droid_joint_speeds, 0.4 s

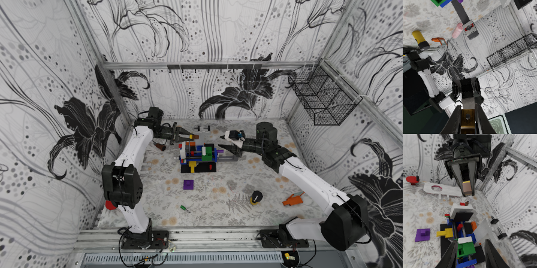R joints 25 77 63 -5 -41 -34, 314 -33 313, 36 90 -25, 90 -26 36, 35. L joints -7 102 95 -61 74 -83, 352 104 297, 1 -96 -29, 86 -14 49, 15. Camera -129 58 895, 64 0 -77, -1 -100 -1

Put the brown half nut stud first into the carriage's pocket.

[0.12, 0.22, 0.15, 0.09, -0.03, -0.11, 0.63, 0.00, 0.00, 0.00, 0.00, 0.01, -0.01, 1.00]
